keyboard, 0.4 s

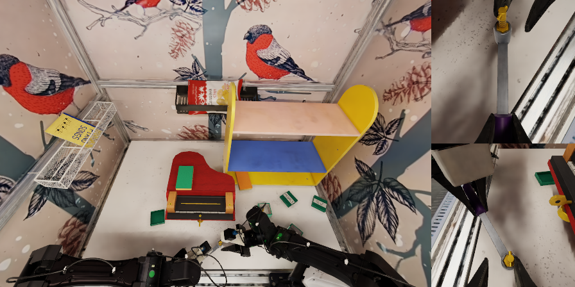R 48 772 164, -85 52 -9, -9 3 100, 28. L -50 793 114, 47 82 33, 57 1 -82, 18. Camera 875, 2 75 67, 100 -2 0

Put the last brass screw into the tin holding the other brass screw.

R> a1 L> d1 r1 x18
